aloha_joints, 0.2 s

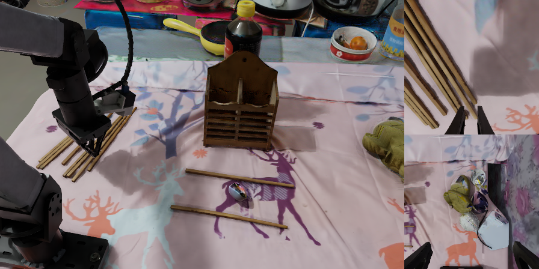R joints -12 78 98 -84 -6 -12, 278 -354 297, 43 0 -90, 1 -100 0, 93. L joints 0 77 42 -54 0 33, 201 309 45, 2 -1 -100, -54 -84 -1, 17. Camera -238 1 554, 71 14 -69, 19 -98 0
[-0.001, 1.347, 0.739, -0.943, 0.003, 0.574, 0.18, -0.217, 1.367, 1.704, -1.467, -0.096, -0.207, 1.00]

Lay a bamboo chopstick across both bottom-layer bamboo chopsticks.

[0.241, 1.350, 0.747, -0.955, 0.002, 0.501, 0.19, -0.217, 1.367, 1.704, -1.467, -0.096, -0.207, 1.00]
